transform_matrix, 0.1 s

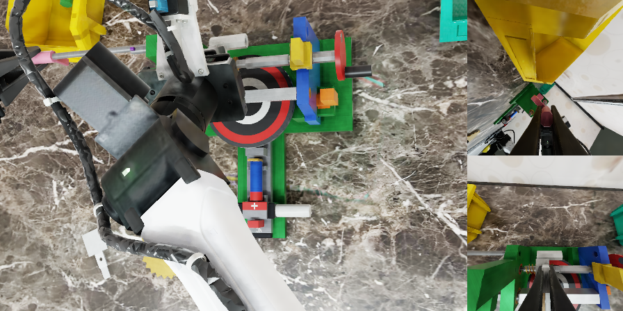R 450 24 133, 66 2 -75, 5 -100 2, 10. L 468 294 107, 50 -72 -47, 70 2 71, 15. Camera 299 -189 692, 7 32 -95, 3 -95 -32
right matrix: 0.754 0.047 0.656 0.450 0.046 -0.999 0.019 0.024 0.656 0.015 -0.755 0.133; gripper: 0.010
left matrix: 0.506 0.700 0.505 0.468 0.689 0.024 -0.724 0.294 -0.519 0.714 -0.470 0.107; gripper: 0.015

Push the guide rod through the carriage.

right matrix: 0.736 0.038 0.676 0.453 0.022 -0.999 0.033 0.026 0.676 -0.009 -0.737 0.140; gripper: 0.000
left matrix: 0.508 0.697 0.506 0.469 0.690 0.022 -0.724 0.290 -0.516 0.717 -0.470 0.107; gripper: 0.000
